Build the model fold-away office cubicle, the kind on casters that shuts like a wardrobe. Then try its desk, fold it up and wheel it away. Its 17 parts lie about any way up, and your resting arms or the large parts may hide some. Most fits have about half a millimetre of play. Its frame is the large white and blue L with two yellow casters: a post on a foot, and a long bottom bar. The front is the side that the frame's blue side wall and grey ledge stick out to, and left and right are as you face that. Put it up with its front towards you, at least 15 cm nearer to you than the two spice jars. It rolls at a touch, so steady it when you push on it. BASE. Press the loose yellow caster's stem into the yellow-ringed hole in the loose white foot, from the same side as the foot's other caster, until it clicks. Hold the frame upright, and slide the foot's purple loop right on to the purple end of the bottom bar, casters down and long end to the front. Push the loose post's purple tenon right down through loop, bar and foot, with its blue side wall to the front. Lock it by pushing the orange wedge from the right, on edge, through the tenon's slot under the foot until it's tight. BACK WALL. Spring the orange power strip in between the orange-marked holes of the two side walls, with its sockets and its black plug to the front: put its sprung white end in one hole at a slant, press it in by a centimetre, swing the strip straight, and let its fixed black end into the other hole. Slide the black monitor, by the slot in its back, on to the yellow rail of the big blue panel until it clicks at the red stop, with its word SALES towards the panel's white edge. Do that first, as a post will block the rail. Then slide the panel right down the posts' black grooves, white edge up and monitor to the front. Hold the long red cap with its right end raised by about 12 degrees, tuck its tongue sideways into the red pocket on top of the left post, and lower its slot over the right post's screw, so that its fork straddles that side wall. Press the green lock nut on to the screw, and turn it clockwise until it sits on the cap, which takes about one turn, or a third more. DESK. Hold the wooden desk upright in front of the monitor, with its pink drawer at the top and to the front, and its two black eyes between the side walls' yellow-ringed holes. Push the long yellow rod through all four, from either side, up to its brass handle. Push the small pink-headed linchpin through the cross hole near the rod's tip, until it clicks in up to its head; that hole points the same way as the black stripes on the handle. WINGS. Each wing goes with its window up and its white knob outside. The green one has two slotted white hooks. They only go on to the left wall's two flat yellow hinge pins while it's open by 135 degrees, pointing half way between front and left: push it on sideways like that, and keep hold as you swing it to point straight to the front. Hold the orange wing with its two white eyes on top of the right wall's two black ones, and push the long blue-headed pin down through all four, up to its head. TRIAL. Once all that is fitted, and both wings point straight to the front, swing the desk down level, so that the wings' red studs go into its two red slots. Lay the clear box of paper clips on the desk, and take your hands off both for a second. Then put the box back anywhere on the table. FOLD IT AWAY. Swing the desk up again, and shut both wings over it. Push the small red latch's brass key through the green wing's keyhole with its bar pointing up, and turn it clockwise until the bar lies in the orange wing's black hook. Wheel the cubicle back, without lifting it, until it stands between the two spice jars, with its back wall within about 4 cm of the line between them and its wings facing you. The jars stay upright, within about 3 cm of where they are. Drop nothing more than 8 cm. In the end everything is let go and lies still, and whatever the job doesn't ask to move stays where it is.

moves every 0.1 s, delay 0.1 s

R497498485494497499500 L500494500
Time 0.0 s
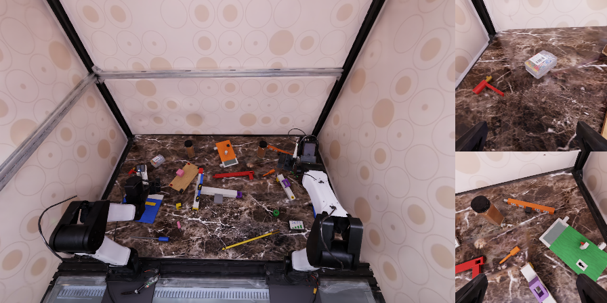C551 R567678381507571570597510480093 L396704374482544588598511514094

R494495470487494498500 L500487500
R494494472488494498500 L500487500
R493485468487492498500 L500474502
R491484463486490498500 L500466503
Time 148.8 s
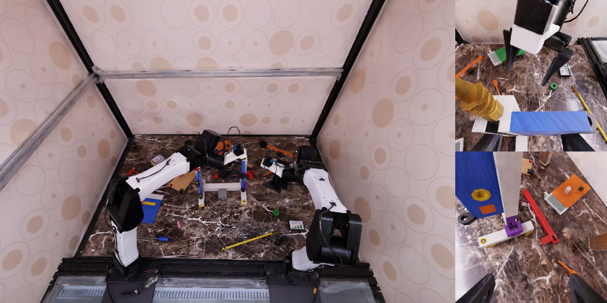C551 R537681362437568537537484591078 L511665358586551500500500400062

hold
L503499501501499500490
L505499501502497499490
L505502502503497500490
L503505501502498499490
L500507502
L499509502
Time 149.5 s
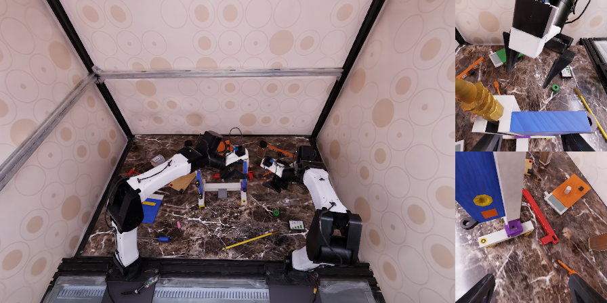C551 R537681362437568537537484591078 L513666358586550501501501400062

L499507502
L499508502
L499510501
L498513501
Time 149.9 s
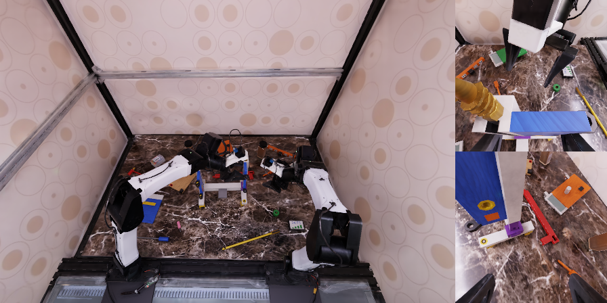C551 R537681362437568537537484591078 L513667358587549502501502400062

L498514501
L498517500
L497519500498499502490
L498518499498499502490
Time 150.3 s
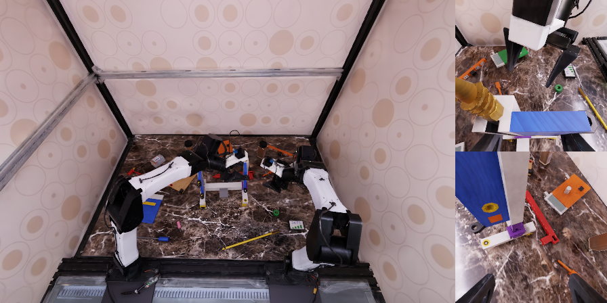C551 R537681362437568537537484591078 L513669359587549503502504400062

L498517499
L498518500
L498518500
L498519500
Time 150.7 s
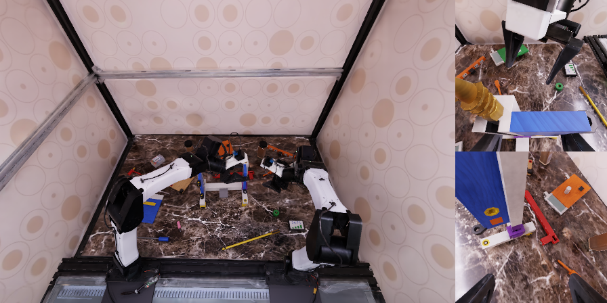C551 R537681362437568537537484591078 L513671359587548504502504400062

L498520500
L498520500498499502490
L499521500498499502490
L499521500498499502490
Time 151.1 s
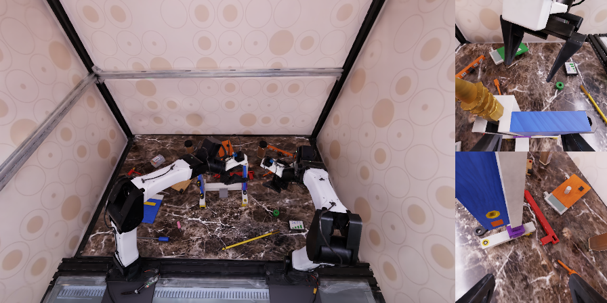C551 R537681362437568537537484591078 L513673359588548504502504400062

L499522500498500502490
L498524500497500503490
L498526500497500503490
L498527500497500503490
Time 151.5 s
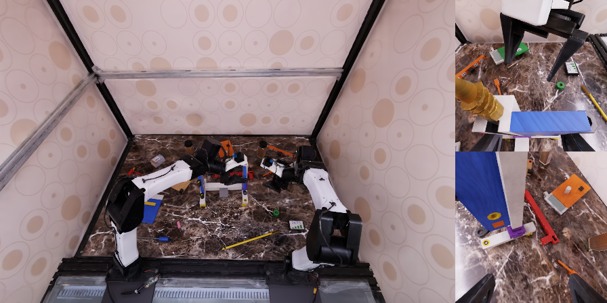C551 R537681362437568537537484591078 L513673359588548504502505400062

L498529500497500503490
L498532499497500504490
L498534499496500504490
L500500500500500500490
